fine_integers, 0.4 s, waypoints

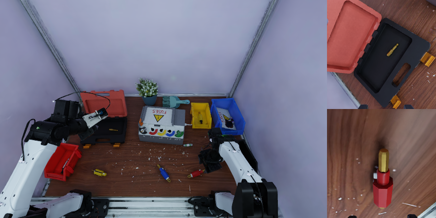R 164 -265 80, -6 20 -98, -94 -34 -1, 46. L 284 256 294, 63 -10 -77, -69 -53 -49, 33. Camera -117 -69 877, 64 1 -77, 0 -100 -1
16444,-26516,7981,-24566,17189,2567,4596,28374,25609,29366,-23827,13708,-9324,3308

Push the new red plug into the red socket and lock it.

15905,-26488,8009,-24685,17119,2808,4704,28370,25609,29370,-23822,13710,-9339,3358
